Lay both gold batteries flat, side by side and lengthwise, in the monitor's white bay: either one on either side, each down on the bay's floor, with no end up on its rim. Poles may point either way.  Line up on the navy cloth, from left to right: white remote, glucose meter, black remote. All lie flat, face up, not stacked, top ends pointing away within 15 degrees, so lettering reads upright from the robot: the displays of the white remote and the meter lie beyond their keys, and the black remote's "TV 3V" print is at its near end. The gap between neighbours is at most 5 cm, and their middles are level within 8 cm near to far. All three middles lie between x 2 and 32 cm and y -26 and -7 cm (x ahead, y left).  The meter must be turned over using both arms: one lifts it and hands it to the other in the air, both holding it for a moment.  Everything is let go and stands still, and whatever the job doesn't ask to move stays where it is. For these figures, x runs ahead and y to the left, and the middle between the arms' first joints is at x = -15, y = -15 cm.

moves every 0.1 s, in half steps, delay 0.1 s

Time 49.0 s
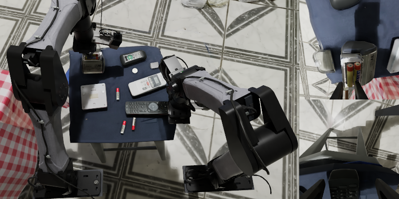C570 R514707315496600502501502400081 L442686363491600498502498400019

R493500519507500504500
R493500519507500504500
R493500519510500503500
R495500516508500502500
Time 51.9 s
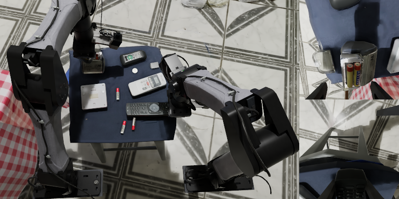C570 R514702317495600504503505400042 L442687363491600497502497400082

R524412514502474497490 L502482501503500499505
R541428510498462492490 L499464502505500499500
R545442510496456491490 L511438497510498499500
R543450513499454490490 L524412498515496497500
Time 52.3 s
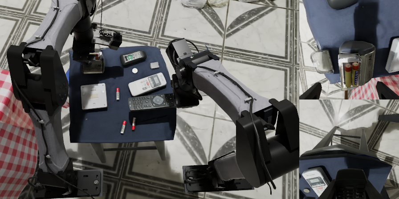C570 R519691321496600504516505401042 L442686362490599496502496400086

R532458512500458493490 L527404497518494497500
R531460513502460492490 L549422487518490497500
R532460516504460493490 L568444474518486497500
R533460519504462493490 L577466470516484496500
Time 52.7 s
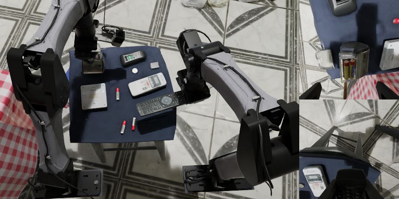C570 R524688322497600502534503406042 L448680360491600498505498400086

R535458520505460491490 L580484470516480496500
R534458522505460491490 L580492481519478495500
R535460520505460491490 L578492489522476494500
R536460521503460490490 L582490494523476492500
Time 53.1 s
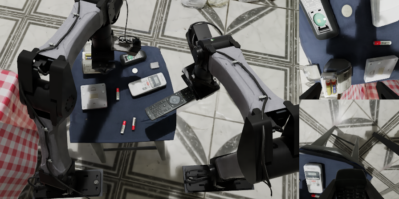C570 R529684324499600503550503414042 L460685351489599494511496401086

R536460521503460490490 L585490493524476491500
R536462521503462490490 L582488494524476491500
R536466521502462489490 L584490491523476488500
R536468518501462491490 L585490493523474488500
